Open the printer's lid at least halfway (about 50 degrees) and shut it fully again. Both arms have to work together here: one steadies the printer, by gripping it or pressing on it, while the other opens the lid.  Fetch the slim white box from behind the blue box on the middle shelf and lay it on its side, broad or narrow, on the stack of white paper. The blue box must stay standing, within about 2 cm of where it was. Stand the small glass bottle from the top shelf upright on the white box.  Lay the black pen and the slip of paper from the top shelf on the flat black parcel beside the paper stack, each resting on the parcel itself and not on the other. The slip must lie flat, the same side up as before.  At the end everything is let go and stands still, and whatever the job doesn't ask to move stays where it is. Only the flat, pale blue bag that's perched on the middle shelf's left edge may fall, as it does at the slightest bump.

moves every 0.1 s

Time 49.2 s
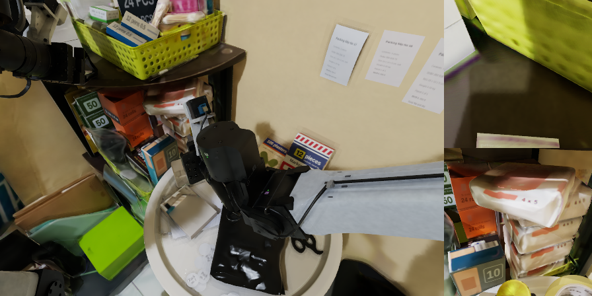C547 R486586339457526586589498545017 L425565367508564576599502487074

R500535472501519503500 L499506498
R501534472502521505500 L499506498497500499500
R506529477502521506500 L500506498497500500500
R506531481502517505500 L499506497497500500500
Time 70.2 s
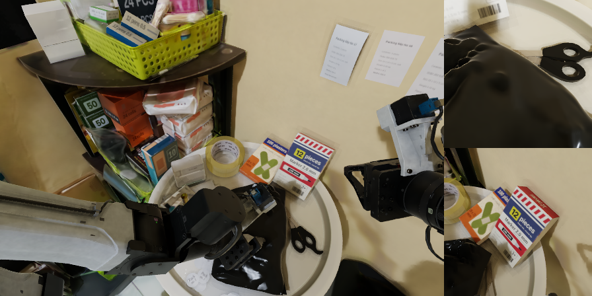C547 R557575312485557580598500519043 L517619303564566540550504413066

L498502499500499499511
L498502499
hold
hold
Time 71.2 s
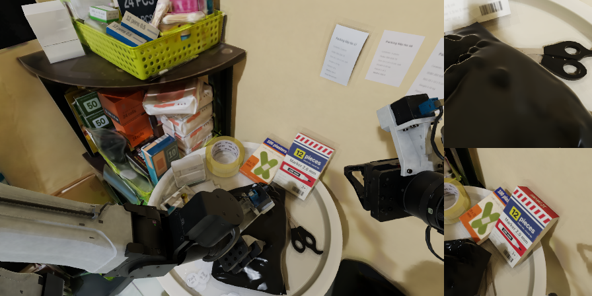C547 R557575312485557580598500519043 L516619303563567540551504414072

L477464511500494503495
L470454522503489499495
L458456532504485498492
L451462537504482498492
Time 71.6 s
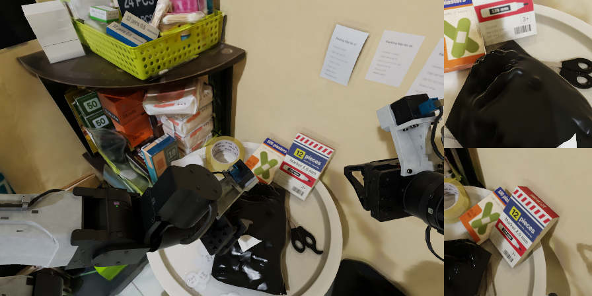C547 R557575312485557580598500519043 L508605309561562549559505419063

L447466537503482499492
L446468534503482499492
L447469533503483500492
L448468532503484499492
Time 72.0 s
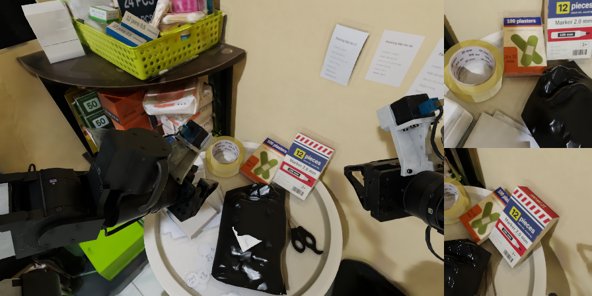C547 R557575312485557580598500519043 L491594320553557564575504434052

L450464533504484498492
L452458534505485496492
L457453533505488496492
L460452533504491497492
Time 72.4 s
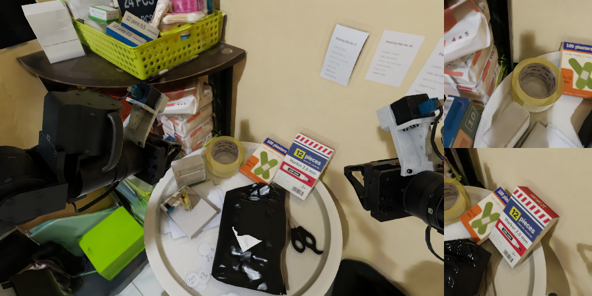C547 R557575312485557580598500519043 L475582333540551577588503452040

L466450533503497499492
L471449532501501500492
L475450533500504501494
L478450532499506502500
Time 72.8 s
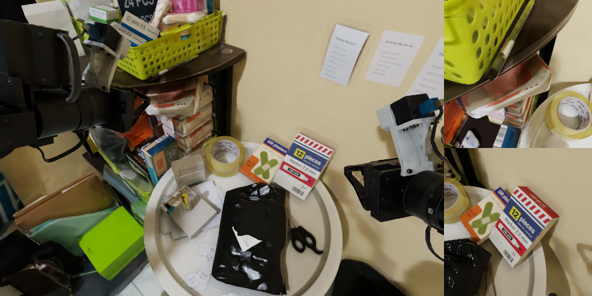C547 R557575312485557580598500519043 L462565347533547582592503461031

L488467518499507502500
L498484503499508502500
L505498492498508501500
L504499492498506501500
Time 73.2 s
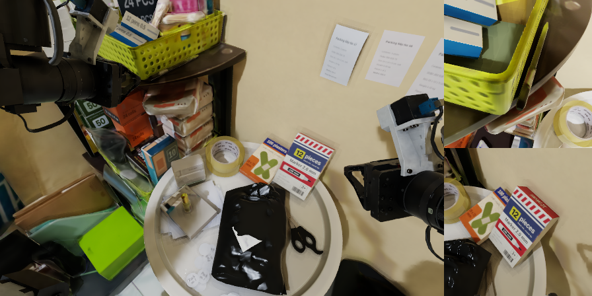C547 R557575312485557580598500519043 L459560351535548580591503459031

L503497494499505501500
L502496495500504501500
L502494497501503500500
L501493499
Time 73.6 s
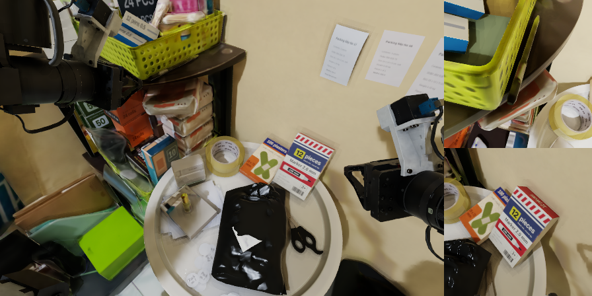C547 R557575312485557580598500519043 L460560349538550578589503455031

L499493500
L498495500
L498497500
L499498500
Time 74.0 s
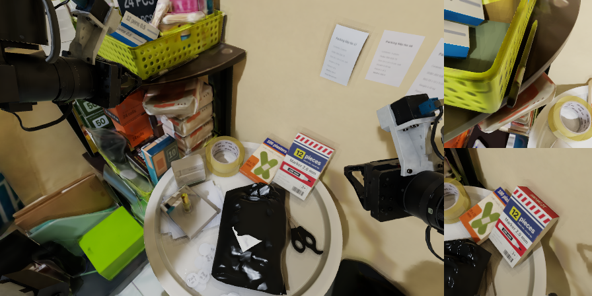C547 R557575312485557580598500519043 L460559349539549578589503454031

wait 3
L500501501505500507500
L500503501509501513500
L501504502513502519500
L502508503515503522500
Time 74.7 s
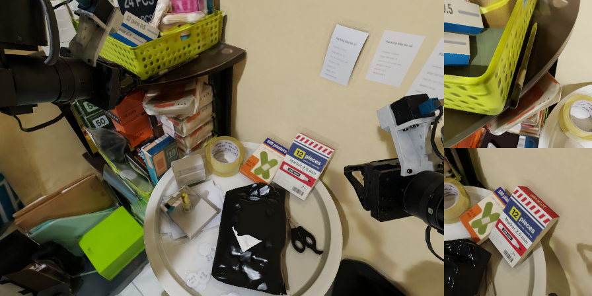C547 R557575312485557580598500519043 L460558349535546581587516453031

L501511505516502524500
L500511506517502524500
L500508506518502524500
L500505506519502524500
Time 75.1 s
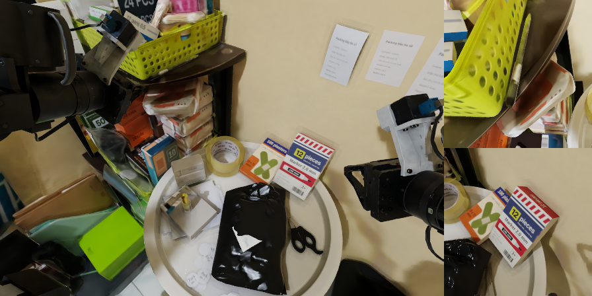C547 R557575312485557580598500519043 L461561349529542586578542453031

L500503506519502524500
L500503506519501524500
L500503506519501524500
L501504506519501524500
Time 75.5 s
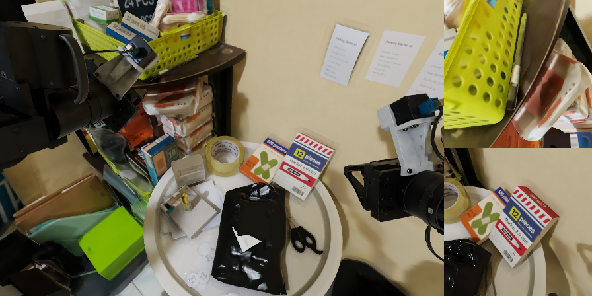C547 R557575312485557580598500519043 L461563350523534591563566459031

L501503506519502523500
L501502505519502523500
L501501504519502523500
L503500503519502523500
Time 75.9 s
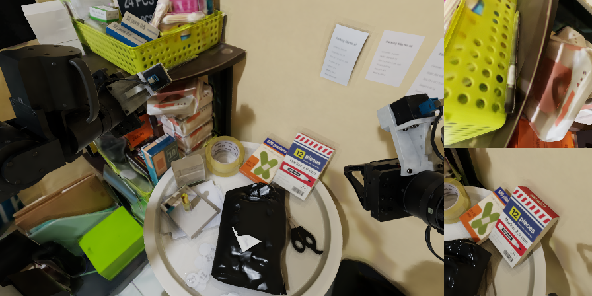C547 R557575312485557580598500519043 L461564351520526595543584468031

L503500503519502522500
L503500503519502522500
L502500502520502522500
L503501502520503522500
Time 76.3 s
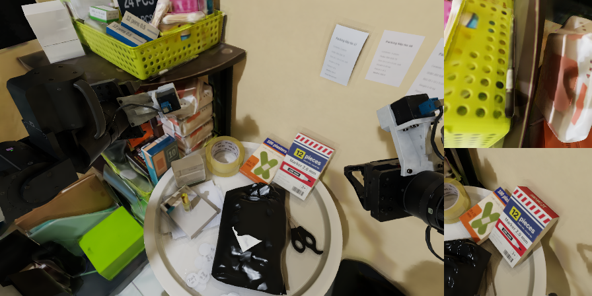C547 R557575312485557580598500519043 L461565352519515597521596482031

L504501502519503523500
L505501502519503523500
L505500501514502516500
L504501500509501509500
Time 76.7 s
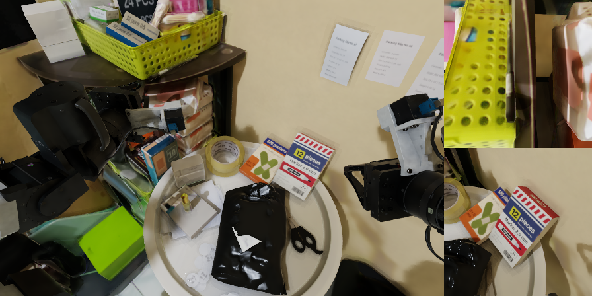C547 R557575312485557580598500519043 L462565352519504598501600495031

L503500499505501504500
L503503499503501502500
L503507499
L503509499
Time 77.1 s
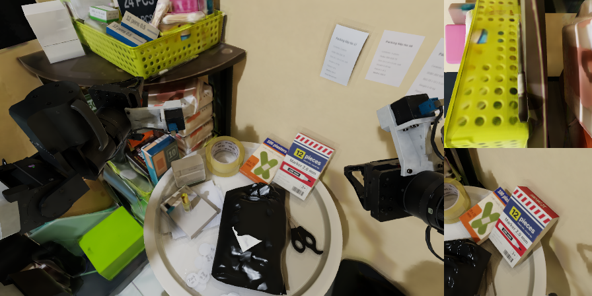C547 R557575312485557580598500519043 L462563352520501598498600500031

L503509499
L502506499
L501502500
hold
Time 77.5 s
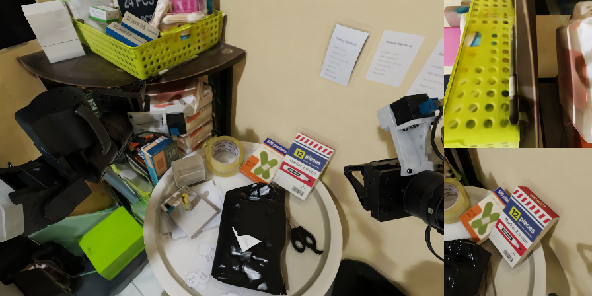C547 R557575312485557580598500519043 L462565352520501598498600499031

hold
hold
hold
L503499507500500499493
L506497514500501499493
